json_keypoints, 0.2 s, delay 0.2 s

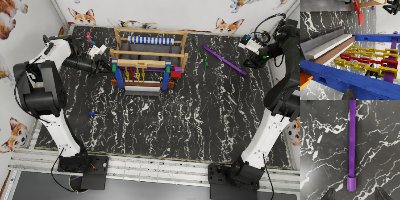R 515 -395 94, 28 24 -93, 81 -58 9, 45. L 373 226 143, 7 -88 -47, -9 -48 88, 0. Camera -33 35 801, 40 3 -92, 8 -100 1
{"right": {"points": [481.7, -424.3, 205.5, 488.3, -376.6, 90.8, 541.4, -414.3, 96.8]}, "left": {"points": [365.0, 331.9, 199.8, 372.1, 221.6, 152.0, 373.9, 231.1, 134.5]}}

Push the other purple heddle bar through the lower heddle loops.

{"right": {"points": [471.4, -449.4, 194.9, 465.0, -405.3, 78.6, 516.8, -447.0, 78.9]}, "left": {"points": [365.0, 332.2, 199.6, 372.1, 221.9, 151.8, 373.9, 231.4, 134.3]}}
